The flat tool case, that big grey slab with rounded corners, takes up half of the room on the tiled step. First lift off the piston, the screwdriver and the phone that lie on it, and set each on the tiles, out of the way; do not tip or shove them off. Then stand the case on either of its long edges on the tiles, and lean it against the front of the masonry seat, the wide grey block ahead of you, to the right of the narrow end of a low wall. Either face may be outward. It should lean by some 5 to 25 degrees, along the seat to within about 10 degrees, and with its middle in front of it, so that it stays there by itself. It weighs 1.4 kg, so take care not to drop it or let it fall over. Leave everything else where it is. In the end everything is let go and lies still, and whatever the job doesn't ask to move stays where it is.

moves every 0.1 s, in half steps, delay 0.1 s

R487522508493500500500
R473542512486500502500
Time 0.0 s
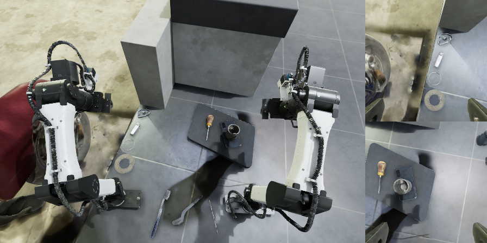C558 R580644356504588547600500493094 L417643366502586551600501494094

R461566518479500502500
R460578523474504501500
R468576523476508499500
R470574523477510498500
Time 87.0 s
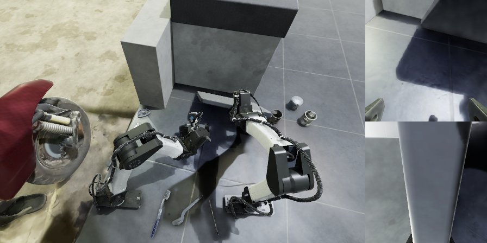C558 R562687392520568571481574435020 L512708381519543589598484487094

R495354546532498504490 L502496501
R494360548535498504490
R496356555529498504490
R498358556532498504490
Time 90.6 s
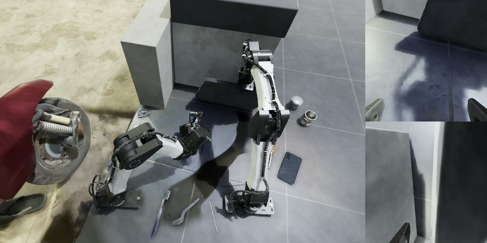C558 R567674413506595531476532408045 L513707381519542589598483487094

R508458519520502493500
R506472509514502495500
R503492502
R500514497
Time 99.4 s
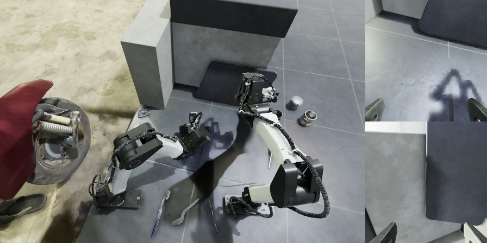C558 R564651400523539589492592462075 L513707381519542589598483487094

R500504493
R500506493
R502504494
hold
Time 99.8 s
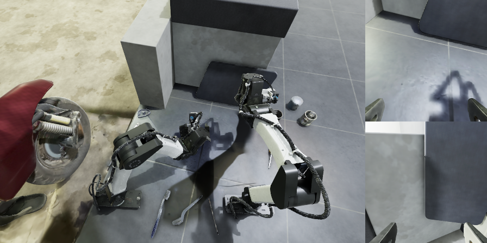C558 R564652399523539589491592462075 L513707381519542589598483487094

hold
hold
hold
hold
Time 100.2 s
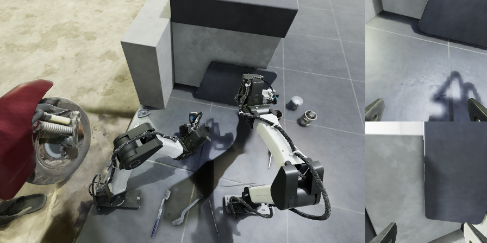C558 R564652399523539589490592462075 L513707381519542589598483487094

hold
hold
hold
hold
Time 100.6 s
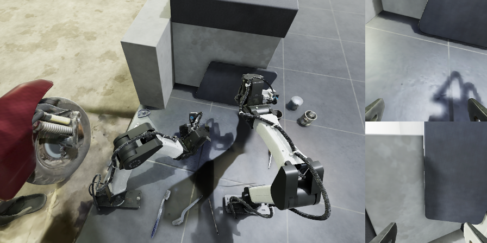C558 R564652399523539589490592462075 L513707381519542589598483487094

hold
hold
hold
hold
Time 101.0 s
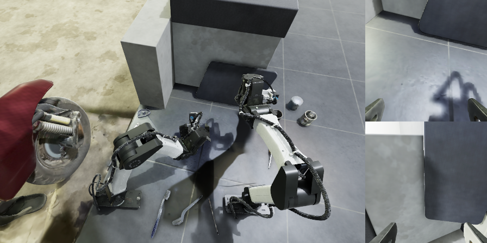C558 R564652399523539589490592462075 L513707381519542589598483487094

hold
hold
hold
hold
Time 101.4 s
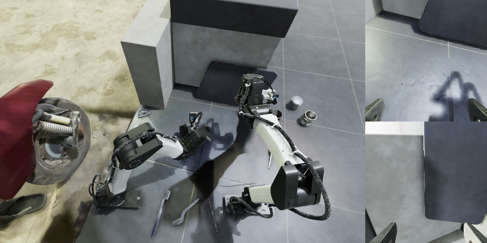C558 R564652399523539589490592462075 L513707381519542589598483487094

done
